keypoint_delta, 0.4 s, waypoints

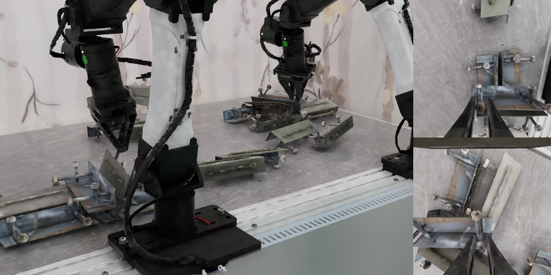R 249 323 1404, 14 95 27, 84 3 -53, 20. L -161 298 901, 15 99 7, 43 0 -90, 20. Camera 401, 0 30 95, 100 0 0

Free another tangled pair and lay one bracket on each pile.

R493410482479501511523502484 L491423495510501479489501523
